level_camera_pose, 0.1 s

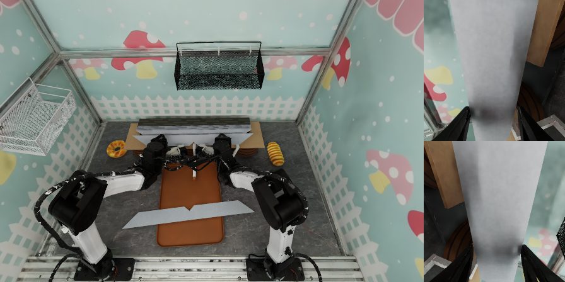R 48 745 601, -1 30 95, -2 -95 30, 59. L -218 748 595, -2 31 95, 2 95 -31, 59. Camera 894, 0 78 63, 100 0 0
R512686400499530595498405530059 L446687399498531595502595469059

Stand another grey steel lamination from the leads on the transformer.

R512681409498517599499401517055 L446681408498516599500599484055
